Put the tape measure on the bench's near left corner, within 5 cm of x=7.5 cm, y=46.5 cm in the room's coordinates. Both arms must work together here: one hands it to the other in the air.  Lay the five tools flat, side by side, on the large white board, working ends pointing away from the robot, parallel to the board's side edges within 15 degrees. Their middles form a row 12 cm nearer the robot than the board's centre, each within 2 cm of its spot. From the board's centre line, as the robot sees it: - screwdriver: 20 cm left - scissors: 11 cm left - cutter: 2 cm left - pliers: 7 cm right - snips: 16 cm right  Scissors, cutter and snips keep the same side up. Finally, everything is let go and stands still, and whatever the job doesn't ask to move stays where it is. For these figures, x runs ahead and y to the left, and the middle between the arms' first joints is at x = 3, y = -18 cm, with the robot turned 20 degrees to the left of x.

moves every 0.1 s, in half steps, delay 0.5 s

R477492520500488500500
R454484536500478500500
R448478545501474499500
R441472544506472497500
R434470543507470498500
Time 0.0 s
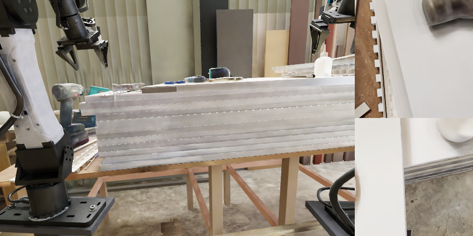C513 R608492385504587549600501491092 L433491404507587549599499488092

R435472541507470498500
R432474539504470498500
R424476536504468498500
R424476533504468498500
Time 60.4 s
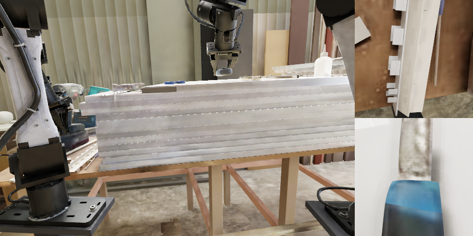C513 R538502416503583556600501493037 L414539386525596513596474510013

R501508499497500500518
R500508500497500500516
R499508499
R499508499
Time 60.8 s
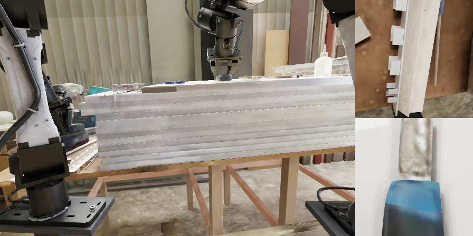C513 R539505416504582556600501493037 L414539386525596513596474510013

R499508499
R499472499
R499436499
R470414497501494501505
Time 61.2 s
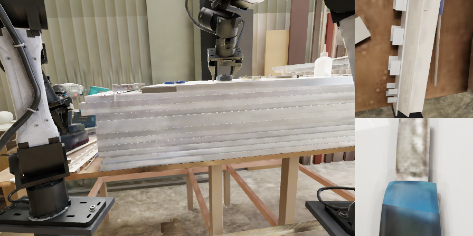C513 R539505416504582556600501492053 L414539386525596513596474510013

R442426499503486503505
R419472488501480499513
R401500481501474499511
R402514471500474497505
R431516481498482496500
R434514478498482496510
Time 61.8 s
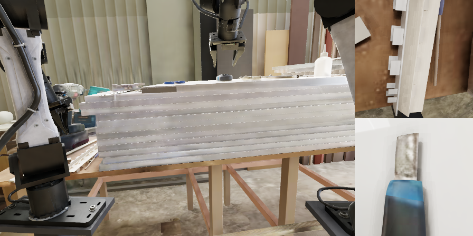C513 R539490414502582557600502494058 L414539386525596513596474510013

R427514474501478496510
R412514463501474496505
R431516472500480494500
R432516474500480494510
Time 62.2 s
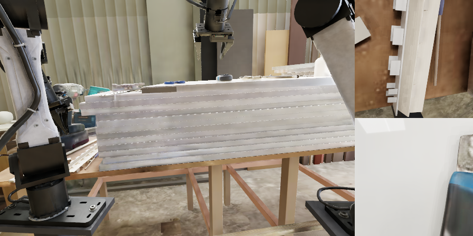C513 R527488410495580559600503504068 L414539386525596513596474510013

R434518472500480494510
R430518464500478494505
R436520466500480494500
R454518480500486494500
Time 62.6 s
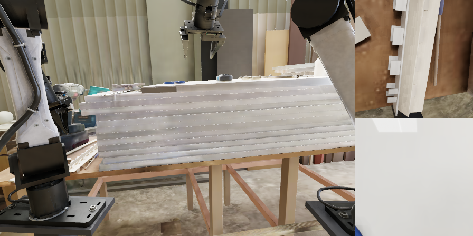C513 R517487405488579560599504515078 L414539386525596513596474510013

R463528493498490493500
R466538502497492492500
R466544502497492492500
R467548500494492489500
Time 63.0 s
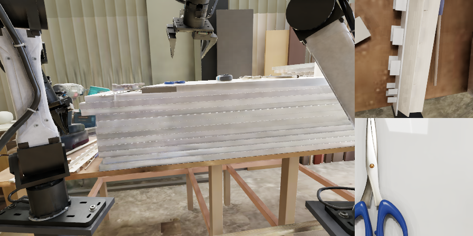C513 R507487399482578560597504525087 L414539386525596513596474510013

R473550497492492488500
R474544496494492489500
R473544494492492490500
R471548496492492490500
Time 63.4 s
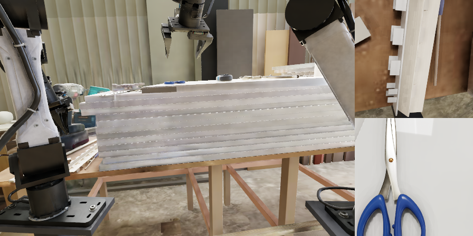C513 R504487399480577560596504527087 L414539386525596513596474510013

R473544494494492492500
R476544494492492490500
R478534491494492492500
R480526492495492493500
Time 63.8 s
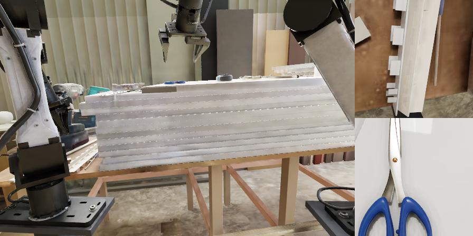C513 R503490399481578559596503528087 L414539386525596513596474510013

R480528492495492493500
R480528492495492493500
R480528492495494493500
R480526492494494495500
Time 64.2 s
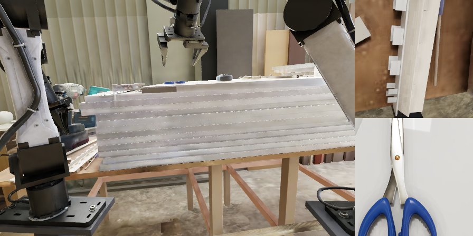C513 R502492399482579558596502528087 L414539386525596513596474510013

R480526492494494495500
R481526494494494495500
R480526492494494495500
R480524492494494495500
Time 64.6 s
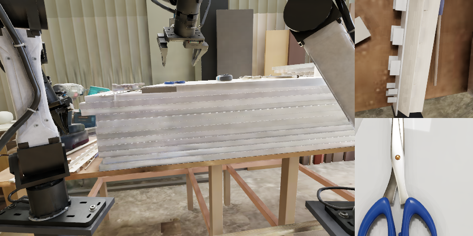C513 R502492399482579558596501529087 L414539386525596513596474510013

R481524494494494495500
R480524492494494495500
R480524492494494495500
R473542500496494496500
R466558507496494496500
R469572507494494492500
R478560504494494495500
R484548499496494496500
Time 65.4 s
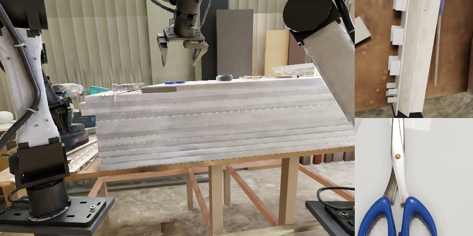C513 R502492399482579558596501529087 L414539386525596513596474510013

R491536495496494496500
R495522490497494497500
R494514489497494500500
R495518490497494500500
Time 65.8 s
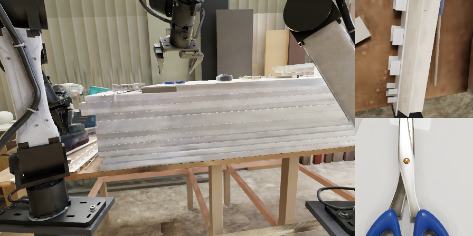C513 R498501402482580558596500529087 L414539386525596513596474510013

R494524492496494499500
R492524490496494496500
R492524490496494496500
R492524490494494495460
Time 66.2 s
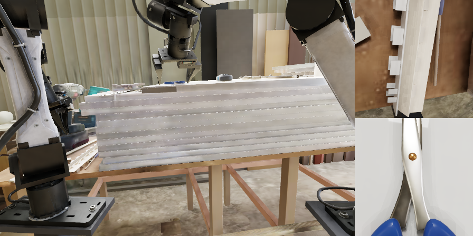C513 R498505402483580557596500529087 L414539386525596513596474510013

R492524490494496495460
R492524490493496496460
R494524492493496496460
R492524490493496496460
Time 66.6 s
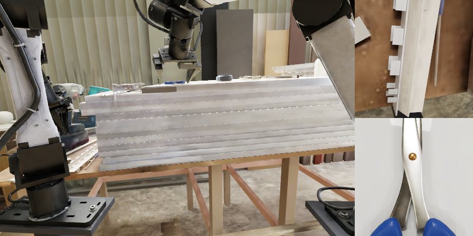C513 R498505402481579558596501530087 L414539386525596513596474510013

R492524490493496496460
R495496490494496497490
R497468492496496499490
R498440493500498503490
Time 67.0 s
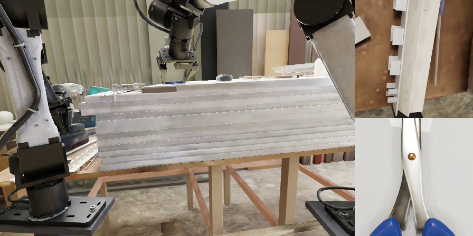C513 R498505402482579559596500530065 L414539386525596513596474510013

R493428502503500508490
R512456505500514506490
R523484510499528504490
R537508512497540503490
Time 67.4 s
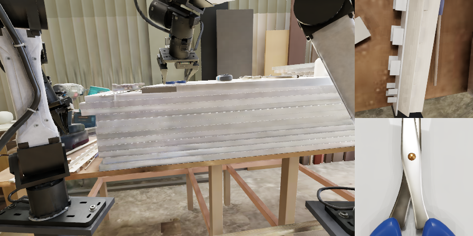C513 R500503401483580557596499530065 L414539386525596513596474510013

R543516518499548501490
R546522518497548500490
R543524518499546501490
R531524517499538501490
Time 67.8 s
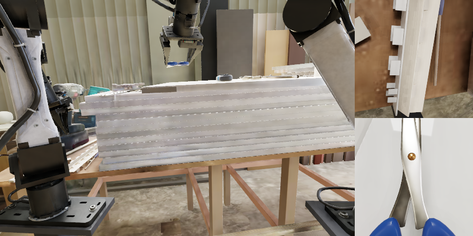C513 R502491400481578560596502527065 L414539386525596513596474510013

R519536512497526497490
R508542510496516496490
R502542507495508493490
R503528503497506494490
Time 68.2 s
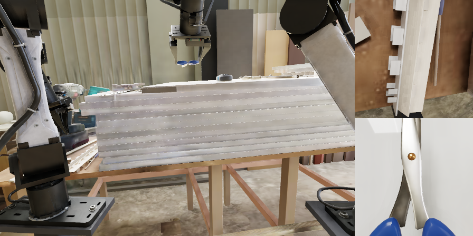C513 R511491401495578562600504503065 L414539386525596513596474510013

R503518503
R503516503500504497490
R504514501497504497490
R506508500
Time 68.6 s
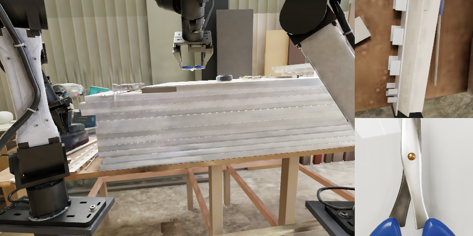C513 R513497402503580560600502493065 L414539386525596513596474510013

R504504501
R503504500
hold
hold
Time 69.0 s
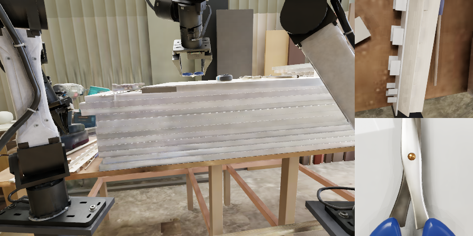C513 R513500403505581559600500492065 L414539386525596513596474510013

R503512500
R504524498
R507530498
R508530497
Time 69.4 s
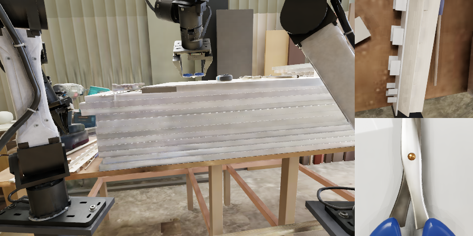C513 R513500403505581558600500491065 L414539386525596513596474510013

R508516497
R507512495
R504510498497500497518
R501510499497500497518
R501510499497500497516
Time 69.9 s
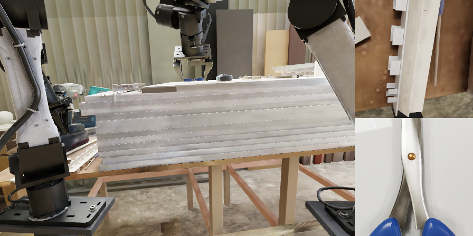C513 R514505403505581559600501491065 L414539386525596513596474510013

R499510499
R499510499
R499510499
R500472497501500501500
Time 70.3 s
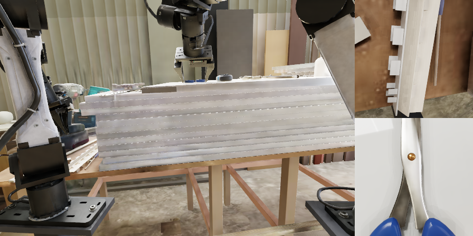C513 R515505403505580559600501490082 L414539386525596513596474510013

R500436497504500504500
R515410508509498508500
R528416520507498507500
R554454524499496499500
R561478525494494497500
R566494517490490493500
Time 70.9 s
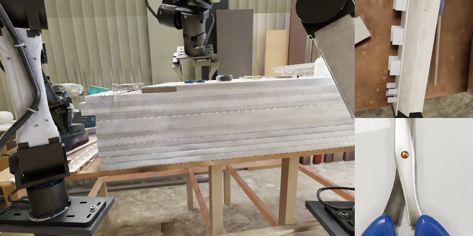C513 R516500402505580559600501490082 L414539386525596513596474510013

R544492502491488498500
R545486495494486500500
R554488495494486500500
R569490495491488498500
